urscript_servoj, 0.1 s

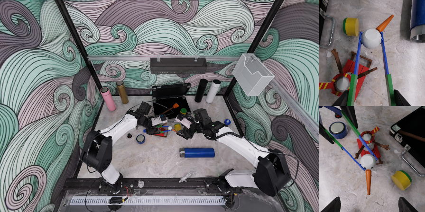R joints 31 78 54 -26 -21 -23, 281 -75 171, 35 61 -71, 86 -50 -1, 72. L joints -26 94 68 -41 29 47, 298 66 144, 11 -60 -79, -98 -18 1, 53. Camera -131 56 876, 65 0 -76, 0 -100 -1
servoj([0.5358, 1.3577, 0.9387, -0.4616, -0.3752, -0.3945]) # right
rq_move(69) # right
servoj([-0.4619, 1.6320, 1.1902, -0.7069, 0.5132, 0.8138]) # left
rq_move(117) # left

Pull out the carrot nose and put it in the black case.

servoj([0.5254, 1.3765, 0.8768, -0.3397, -0.4193, -0.3792]) # right
rq_move(171) # right
rq_move(144) # left
